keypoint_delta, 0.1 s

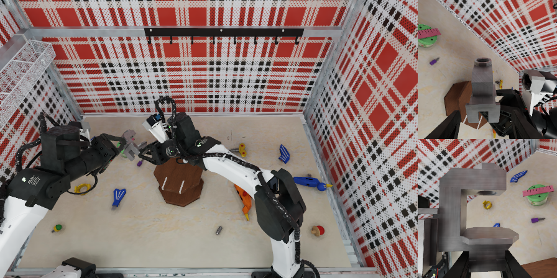R -206 630 460, -90 41 14, 35 49 80, 30. L -264 557 428, 33 51 79, 66 -73 19, 55. Camera 876, 0 77 64, 100 -1 0

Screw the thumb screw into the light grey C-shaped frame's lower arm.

R500500500511516524490486475 L497500502498499503491503500
